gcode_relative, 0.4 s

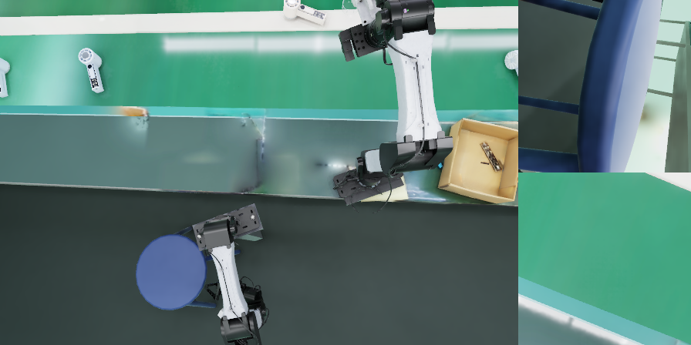R 277 -278 297, 44 0 -90, 0 -100 0, 95. L -161 400 -295, 45 82 -35, 11 34 94, 95. Camera -136 37 1037, 25 4 -97, -32 -94 -12

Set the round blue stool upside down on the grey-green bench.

T2 G91 G1 X35.2 Y34.7 Z-18.8 A5.5 B-2.4 C-1.2 S94.6
